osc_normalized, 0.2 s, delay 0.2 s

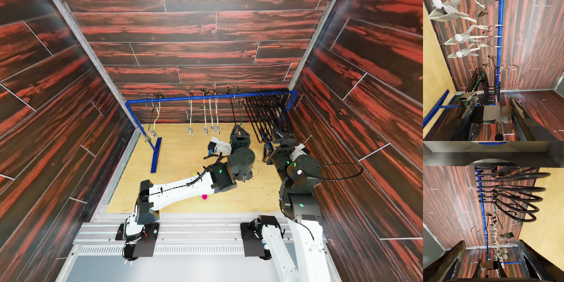R 278 -299 395, 100 8 -3, -3 2 -100, 90. L 307 -162 408, 100 1 4, -4 0 100, 53. Camera -47 -63 796, 62 0 -79, -1 -100 0

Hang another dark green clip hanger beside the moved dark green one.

[0.000, 0.004, 0.006, -0.001, -0.004, 0.002, -0.99, 0.002, -0.002, -0.002, 0.000, 0.000, 0.000, 0.07]
